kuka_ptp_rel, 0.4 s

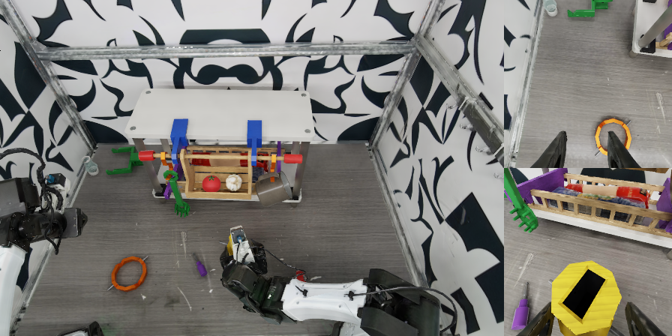R joints 66 79 32 9 46 27, 241 -47 122, 87 23 -43, 27 -96 4, 69. L joints 16 60 65 -58 7 10, 269 364 227, 58 5 -82, 9 -100 0, 40. Camera -110 -83 889, 63 0 -77, -1 -100 -1

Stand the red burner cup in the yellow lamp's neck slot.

R: PTP_REL {A1 8.60, A2 -9.61, A3 3.74, A4 -17.85, A5 7.66, A6 8.65}
R: GRIP(69.6)
